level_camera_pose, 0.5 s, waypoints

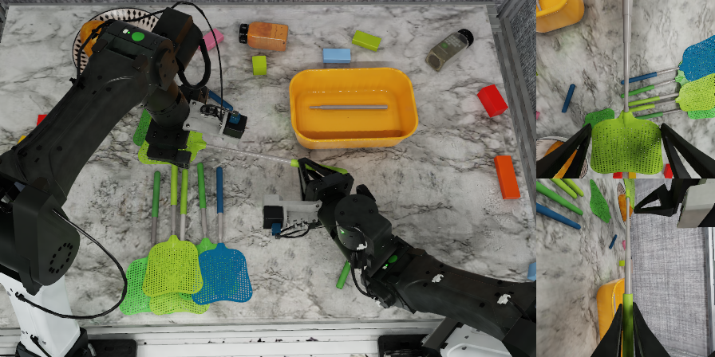R 73 715 296, -44 29 85, 5 -94 35, 12. L -120 708 342, 18 98 -3, -20 0 -98, 88. Camera 850, 2 93 36, 100 -2 0
R518679324456529585505406535012 L470677336518598497480500402088

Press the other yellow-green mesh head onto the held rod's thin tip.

R505676324449526582505406534000 L487675329530595491477498403047
